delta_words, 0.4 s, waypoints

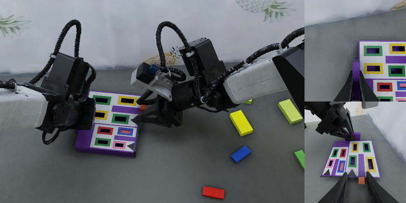R -24 762 520, -85 53 4, 7 4 100, 43. L -165 771 515, 5 86 51, 99 1 -11, 12. Camera 808, 0 81 58, 100 0 0

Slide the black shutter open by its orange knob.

R left 5 down 10 away 20 tipaway 1 cw 2 tipright 1 close 10 L close 12
